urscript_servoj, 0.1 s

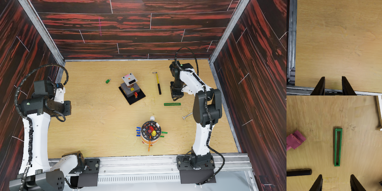R joints 12 117 96 -72 -1 101, 372 -228 88, -5 1 -100, -100 -1 5, 42. L joints 11 64 71 -75 3 6, 229 343 230, 38 3 -93, 8 -100 0, 29. Camera -108 -8 936, 50 -3 -86, -3 -100 1
servoj([0.2041, 2.0405, 1.6824, -1.2509, -0.0214, 1.7572]) # right
rq_move(141) # right
servoj([0.1981, 1.1129, 1.2405, -1.3074, 0.0497, 0.1033]) # left
rq_move(176) # left

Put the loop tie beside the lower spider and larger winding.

servoj([0.2036, 2.0718, 1.6505, -1.2281, -0.0392, 1.7636]) # right
rq_move(175) # left
